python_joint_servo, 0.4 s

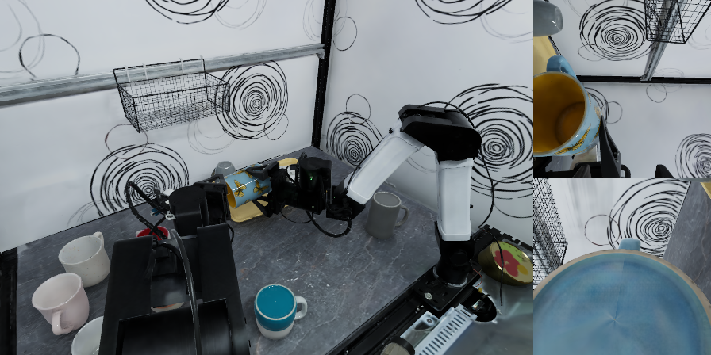R joints 39 107 45 57 16 90, 416 -23 177, 91 40 -8, -7 -5 -100, 85. L joints -22 82 31 52 20 -91, 364 94 244, 74 -67 2, 0 3 100, 40. Camera -140 326 615, 69 -49 -54, -58 -82 0
right.servo_j([0.678, 1.864, 0.779, 0.997, 0.275, 1.579])
right.gripper.move(0.085)
left.servo_j([-0.386, 1.435, 0.537, 0.903, 0.347, -1.595])
left.gripper.move(0.040)

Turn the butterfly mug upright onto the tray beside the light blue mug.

right.servo_j([0.678, 1.840, 0.788, 1.031, 0.296, 1.580])
right.gripper.move(0.044)
